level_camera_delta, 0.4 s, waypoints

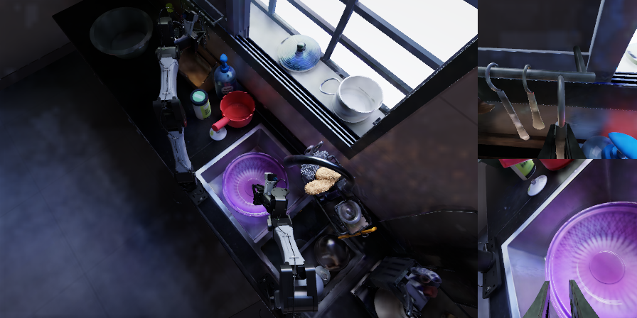R 77 1012 229, -43 55 71, 86 49 14, 21. L -155 761 852, 71 22 66, 68 -3 -73, 9. Camera 1101, 0 94 34, 100 0 0

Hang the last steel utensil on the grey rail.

R500500500500500500501 L498496503501497501494
